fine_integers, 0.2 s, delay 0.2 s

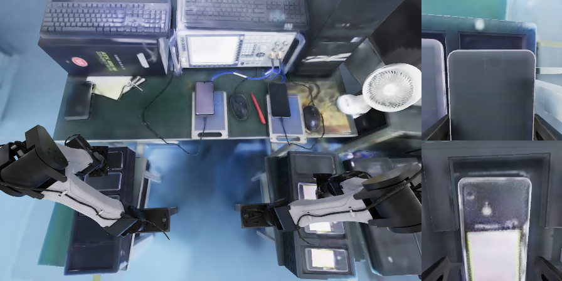R 74 -494 165, -3 -26 -97, -99 11 0, 91. L 245 463 152, 21 35 -91, 97 -1 23, 80. Camera 58 -6 997, 30 -3 -95, -4 -100 2
7385,-49434,16473,19552,-21887,2598,9075,24514,46263,15242,-20769,-21429,-6259,8038

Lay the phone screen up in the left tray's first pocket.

7438,-49258,16321,19676,-21893,2463,9195,24514,46263,15242,-20769,-21429,-6259,6758
